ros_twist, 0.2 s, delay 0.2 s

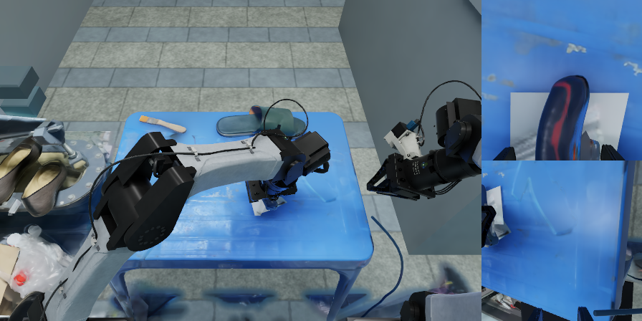R 265 -280 122, 23 45 -86, 1 -89 -46, 25. L 325 -58 25, 40 12 -91, 23 -97 -2, 59. Camera -85 -1 692, 59 0 -81, 0 -100 0

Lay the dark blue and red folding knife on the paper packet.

right_twist: {linear: {x: 0.000, y: 0.000, z: 0.000}, angular: {x: 0.00, y: 0.00, z: 0.00}}
right_gripper: {position: 0.026}
left_twist: {linear: {x: -0.022, y: 0.076, z: 0.140}, angular: {x: -0.01, y: 0.00, z: 0.02}}
left_gripper: {position: 0.060}
